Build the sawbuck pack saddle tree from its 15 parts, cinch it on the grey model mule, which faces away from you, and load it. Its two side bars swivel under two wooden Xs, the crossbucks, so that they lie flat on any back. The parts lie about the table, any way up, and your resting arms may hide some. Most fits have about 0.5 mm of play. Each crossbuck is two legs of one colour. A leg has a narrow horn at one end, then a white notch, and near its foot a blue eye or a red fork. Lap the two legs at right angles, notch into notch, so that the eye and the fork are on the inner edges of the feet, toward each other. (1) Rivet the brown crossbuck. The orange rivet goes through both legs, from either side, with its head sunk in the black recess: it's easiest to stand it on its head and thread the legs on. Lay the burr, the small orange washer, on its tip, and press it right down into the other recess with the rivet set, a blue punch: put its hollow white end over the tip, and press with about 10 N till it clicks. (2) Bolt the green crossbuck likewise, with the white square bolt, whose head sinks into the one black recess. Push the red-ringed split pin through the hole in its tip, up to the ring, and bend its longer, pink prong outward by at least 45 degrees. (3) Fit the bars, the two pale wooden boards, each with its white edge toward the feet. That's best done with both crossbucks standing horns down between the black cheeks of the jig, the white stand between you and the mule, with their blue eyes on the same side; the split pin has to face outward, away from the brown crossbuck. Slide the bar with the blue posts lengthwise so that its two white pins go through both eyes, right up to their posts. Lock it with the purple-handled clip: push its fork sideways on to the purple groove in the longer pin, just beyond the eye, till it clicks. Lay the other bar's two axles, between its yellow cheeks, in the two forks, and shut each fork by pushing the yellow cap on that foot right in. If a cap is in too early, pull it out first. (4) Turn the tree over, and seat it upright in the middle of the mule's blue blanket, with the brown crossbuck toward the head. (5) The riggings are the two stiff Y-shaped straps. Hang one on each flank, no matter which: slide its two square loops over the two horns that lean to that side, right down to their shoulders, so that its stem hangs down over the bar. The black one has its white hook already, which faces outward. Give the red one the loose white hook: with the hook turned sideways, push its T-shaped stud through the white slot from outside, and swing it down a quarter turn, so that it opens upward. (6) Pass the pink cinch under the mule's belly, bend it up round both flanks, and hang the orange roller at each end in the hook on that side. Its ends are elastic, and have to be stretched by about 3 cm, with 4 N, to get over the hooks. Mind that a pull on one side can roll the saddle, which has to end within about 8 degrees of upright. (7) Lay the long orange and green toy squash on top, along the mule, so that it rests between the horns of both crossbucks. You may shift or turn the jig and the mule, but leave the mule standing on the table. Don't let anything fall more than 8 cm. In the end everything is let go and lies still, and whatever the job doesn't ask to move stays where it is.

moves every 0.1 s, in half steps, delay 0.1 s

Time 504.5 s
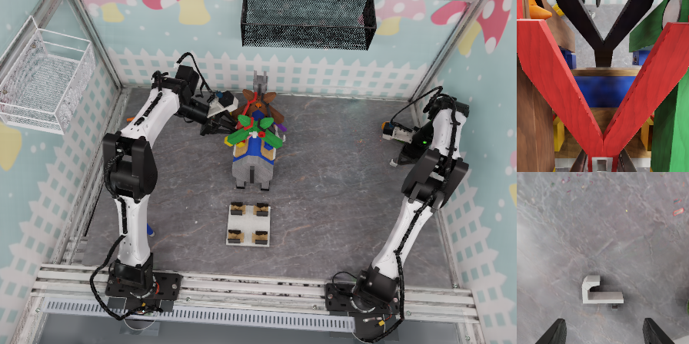C560 R628724393487599507549500587059 L490688395585551492490502401021

R498492500
hold
R496504500
R496504500
